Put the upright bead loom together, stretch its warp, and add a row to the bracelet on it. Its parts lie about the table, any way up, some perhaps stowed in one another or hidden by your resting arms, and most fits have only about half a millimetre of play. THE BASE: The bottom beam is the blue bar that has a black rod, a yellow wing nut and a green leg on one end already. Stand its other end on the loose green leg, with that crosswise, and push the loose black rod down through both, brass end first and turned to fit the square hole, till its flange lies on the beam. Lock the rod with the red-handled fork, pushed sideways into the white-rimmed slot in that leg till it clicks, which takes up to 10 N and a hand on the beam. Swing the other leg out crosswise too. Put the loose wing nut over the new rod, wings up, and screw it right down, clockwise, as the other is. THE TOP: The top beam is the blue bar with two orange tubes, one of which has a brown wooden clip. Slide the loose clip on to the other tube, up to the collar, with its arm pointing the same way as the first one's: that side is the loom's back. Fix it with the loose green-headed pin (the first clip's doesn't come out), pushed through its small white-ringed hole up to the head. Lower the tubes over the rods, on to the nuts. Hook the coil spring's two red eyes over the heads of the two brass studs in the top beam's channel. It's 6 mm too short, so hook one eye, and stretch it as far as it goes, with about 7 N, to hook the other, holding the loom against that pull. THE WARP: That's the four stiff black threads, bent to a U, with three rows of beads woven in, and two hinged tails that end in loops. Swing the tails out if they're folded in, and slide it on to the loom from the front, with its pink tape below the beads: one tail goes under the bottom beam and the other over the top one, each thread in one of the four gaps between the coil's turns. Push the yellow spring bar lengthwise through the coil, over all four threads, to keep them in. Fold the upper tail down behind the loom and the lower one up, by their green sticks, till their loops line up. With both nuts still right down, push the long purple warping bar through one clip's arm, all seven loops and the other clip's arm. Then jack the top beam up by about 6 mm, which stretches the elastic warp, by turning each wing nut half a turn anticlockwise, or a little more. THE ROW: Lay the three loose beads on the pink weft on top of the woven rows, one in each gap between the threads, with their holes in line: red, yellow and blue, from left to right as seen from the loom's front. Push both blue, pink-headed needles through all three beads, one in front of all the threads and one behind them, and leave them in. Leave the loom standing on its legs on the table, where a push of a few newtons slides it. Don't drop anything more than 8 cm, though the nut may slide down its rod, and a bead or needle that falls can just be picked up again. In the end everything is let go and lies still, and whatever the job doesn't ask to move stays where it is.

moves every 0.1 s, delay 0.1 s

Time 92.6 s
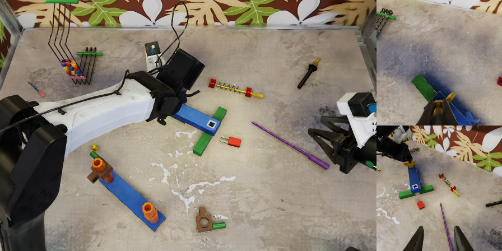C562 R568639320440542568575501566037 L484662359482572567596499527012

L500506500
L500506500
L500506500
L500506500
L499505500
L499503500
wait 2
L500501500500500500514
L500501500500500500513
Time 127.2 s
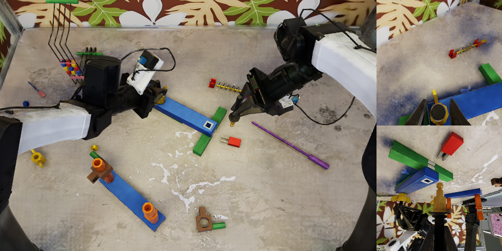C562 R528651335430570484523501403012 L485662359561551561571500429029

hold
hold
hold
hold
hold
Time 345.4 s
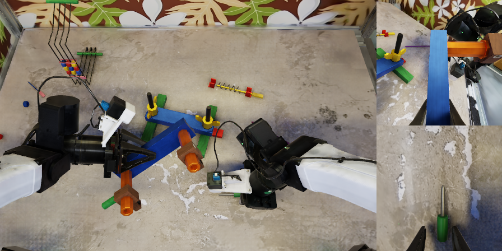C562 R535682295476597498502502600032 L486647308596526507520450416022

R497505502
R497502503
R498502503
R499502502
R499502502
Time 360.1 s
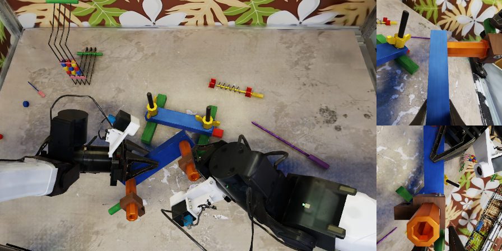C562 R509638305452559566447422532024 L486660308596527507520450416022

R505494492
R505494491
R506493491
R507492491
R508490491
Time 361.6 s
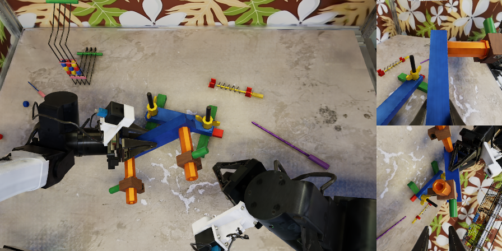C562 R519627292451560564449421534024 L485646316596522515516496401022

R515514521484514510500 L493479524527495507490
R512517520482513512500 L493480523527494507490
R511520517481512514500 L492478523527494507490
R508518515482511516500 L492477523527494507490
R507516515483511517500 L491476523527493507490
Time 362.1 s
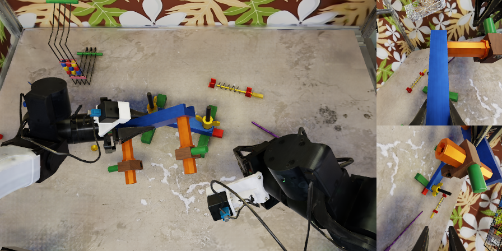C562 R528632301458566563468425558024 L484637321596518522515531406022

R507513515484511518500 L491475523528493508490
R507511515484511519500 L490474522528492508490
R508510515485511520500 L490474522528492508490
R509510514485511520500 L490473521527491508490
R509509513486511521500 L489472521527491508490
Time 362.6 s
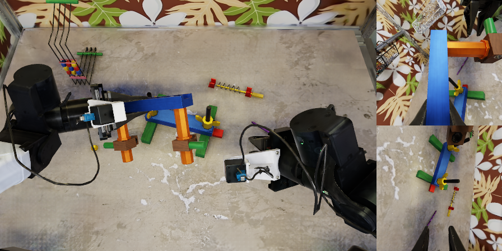C562 R536638308457569558496434575024 L483626325595515529514562423022

R510507512487510521500 L489470520527490508490
R510506512487510522500 L488469520528490508490
R512505511488510522500 L488468519528490508490
R512504511489510523500 L487468519528489509490
R513503509489510523500 L487467519528489509490
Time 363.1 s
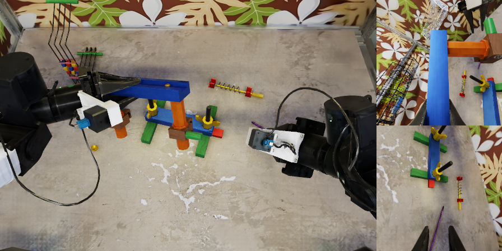C562 R545641314453567557526448582024 L481615328593510535511585449022

R513501509490510524500 L487466517528488509490
R514499508491509524500 L487467517527488508490
R515498507492509524500 L488469518526488508490
R516497505493509525500 L494477522523488507490
R517496504494509525500 L500484526521488506490
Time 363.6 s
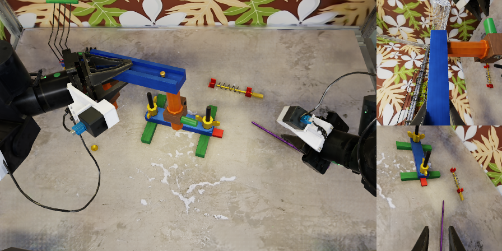C562 R555642318448560560553467578024 L479604329591505540504598479022

R517495503495508525500 L510498532516488505490
R516493502496507524500 L520509537513489503490
R509493501497504520500 L518511536510490502490
R508494499497503518500 L517514535508489501490
R509494499498503517500 L515511532509489500490
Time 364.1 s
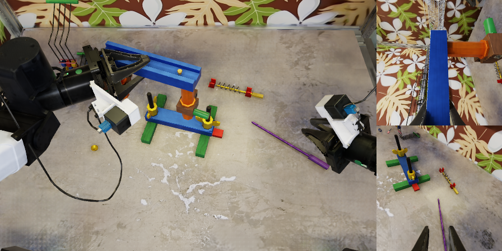C562 R565640320445550566571487569024 L486608335591505542499600490022

R510495498498504517500 L517510530508489499490
R507497498498502514500 L513508526507490499490
R500498498499499510500 L508507524506490499490
R496498499500498507500 L505505522507490498490
R495499499500497505500 L505505521506490498490
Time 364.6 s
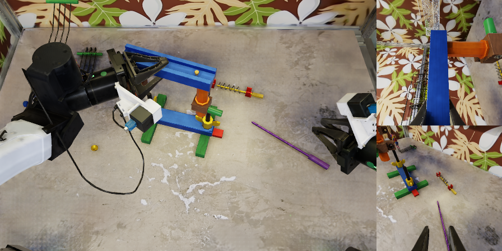C562 R569639320443543569576498565024 L493615339590505543498600492022

R497500500499498504500 L504507519505491499490
R497499500500498503500 L502507517504491499490
R498499500499498503500 L501507517504491499490
L501507516504491499490
L502508516503491499490
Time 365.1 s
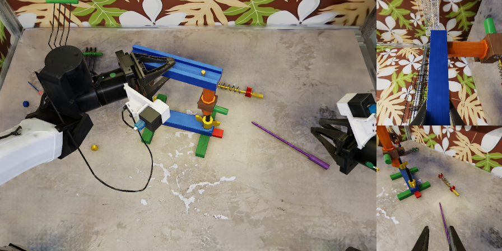C562 R568639320440542568575500566024 L496617341590503544499600495022

L501509515503491499490
L499507515503491499490
L497506514503491499490
L496504514503491499490
L496503513502491499490
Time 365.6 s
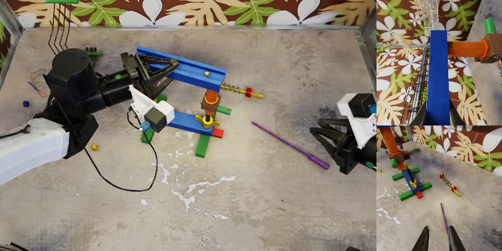C562 R568639320439541568575502566024 L498619342590502544499600496022

L496504513502492500490
L496504513502492500490
L496504512501492500490
L497502509501493500490
L497500506501495500490
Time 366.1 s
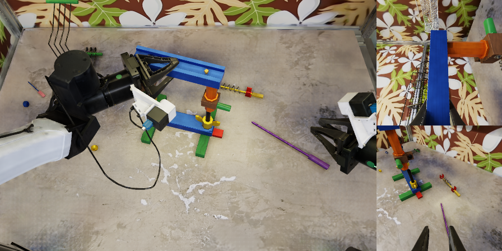C562 R568639320439541568575502566024 L497620344588502548500600496022

L498498504
L499498502
hold
hold
hold
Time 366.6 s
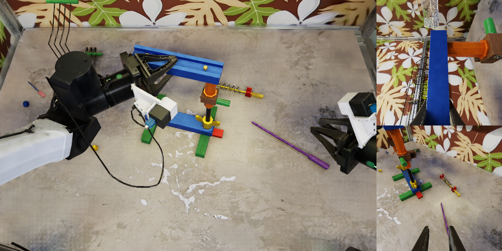C562 R568639320439542568575502566024 L497620345586502551500600497022

hold
L500503499
L500506499
L500509499
L500511499
L500511499
L500510499
L500509500
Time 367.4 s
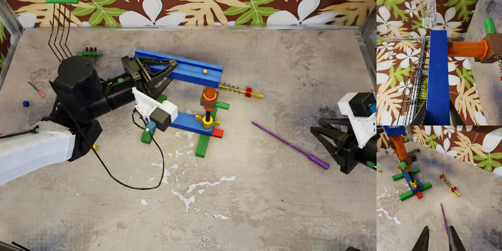C562 R568639320439542568575502566024 L497623345586502551499600497022

L500509500
L500510500
L500510500
L500509499
L500508499
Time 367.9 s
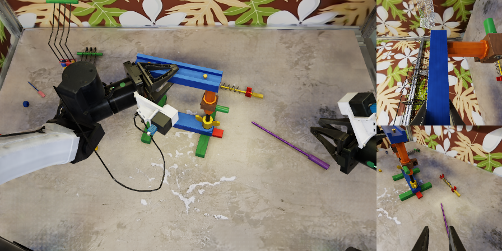C562 R568639320439542568575502566024 L497627345586502551499600497022

L500509499
L500509499
L500509499
L500509499
L500509499
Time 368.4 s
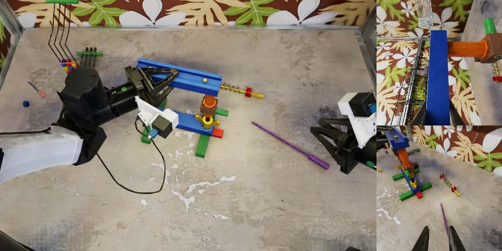C562 R568639320439542568575502566024 L497630345586502551499600497022

L500509499
L500510499
L500509499
L500510499
L500510499
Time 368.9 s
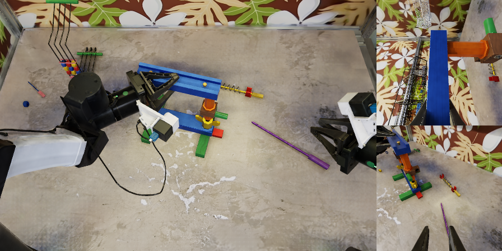C562 R568639320439542568575502566024 L497634345586502551500600497022

L500510499
L500510499
L500506499
L500504499
L500502499
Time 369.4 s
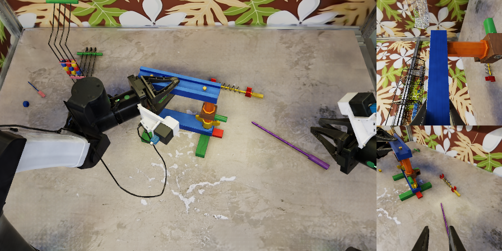C562 R568639320439542568575502566024 L497637345586502551499600497022

hold
hold
hold
hold
hold
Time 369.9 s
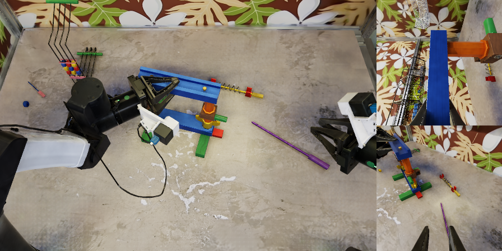C562 R568639320439542568575502566024 L497637345586501551500600498022

hold
hold
L500501500499500500514
L500501500499500500513
L500501500499500500512
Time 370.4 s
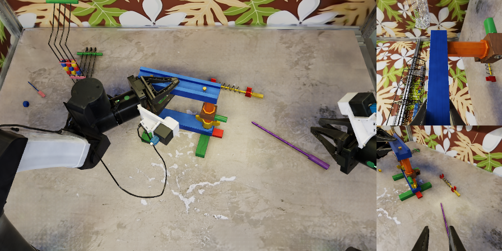C562 R568639320439542568575502566024 L497636345586500551500600499028

L500507500496500501500
L500507500496500501500
L500507500496500501500
L500507500497500501500
L500507500497500501500
L500507500497500501500
L500506500497500501500
L500506500497500501500
L500506500497500502500
L500505500
L500503500
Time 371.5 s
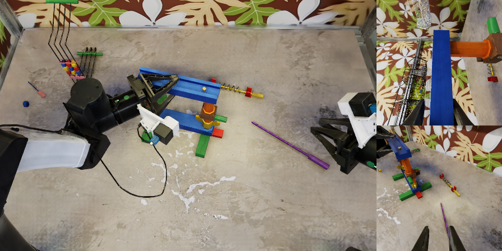C562 R568639320439542568575502566024 L497636345586501551500600498034

hold
hold
L500497500
L500497500
L500496500
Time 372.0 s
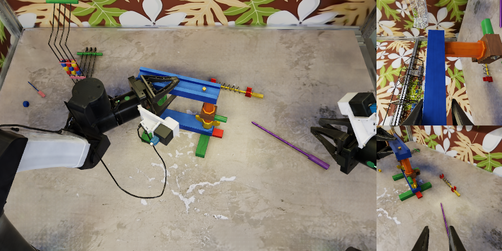C562 R568639320439542568575502566024 L497638345586503551499600496034

L500496500
L500497500
L500497500
L500497500
L500497500
L500497500
L500497500
L500497500
L500497500
L500497500
L500498500
hold
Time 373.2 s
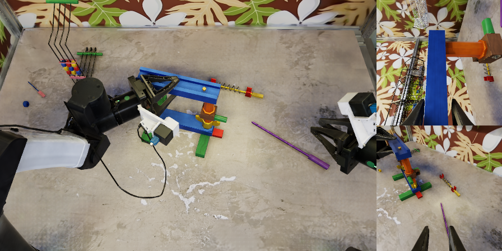C562 R568639320439542568575502566024 L497637345586502551499600497034

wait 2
R496508512497496494500 L495498487
R492516525494493488500 L489497474
R492514522495493488500 L490498474
R493519524494493485500 L482499476
R494520525494492483500 L476496480
